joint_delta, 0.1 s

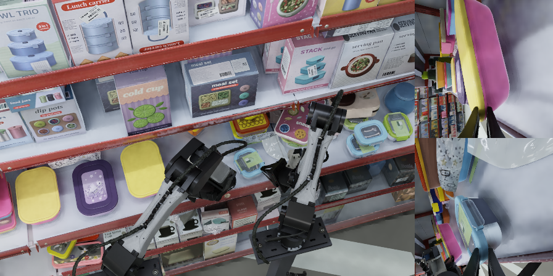R joints -33 151 32 58 -49 35, 298 -270 58, 67 47 -57, -46 -34 -82, 12. L joints -53 162 93 -50 -60 -42, 322 49 72, 55 72 -43, -12 -45 -89, 11. Camera -423 113 1562, 50 -13 -85, -25 -97 0

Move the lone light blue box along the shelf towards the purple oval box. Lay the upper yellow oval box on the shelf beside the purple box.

R511524512520459519488 L501522509424491501489
